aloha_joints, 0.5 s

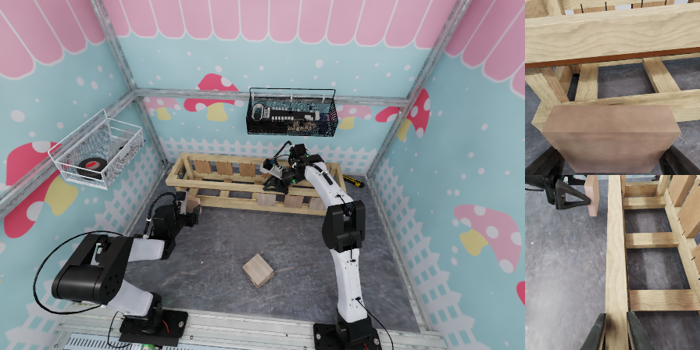R joints 17 133 127 -61 -51 -60, 457 -23 179, 0 81 -58, 100 -1 -1, 19. L joints 0 86 22 45 3 4, 392 293 102, 94 -6 -34, -8 -99 -6, 77. Camera -105 -41 824, 70 4 -72, 7 -100 1
[-0.002, 1.503, 0.382, 0.788, 0.058, 0.075, 0.82, 0.305, 2.314, 2.216, -1.063, -0.886, -1.051, 0.20]

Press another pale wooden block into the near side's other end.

[0.021, 1.670, 0.354, 1.200, 0.059, 0.018, 0.38, 0.305, 2.314, 2.216, -1.063, -0.886, -1.051, 0.00]
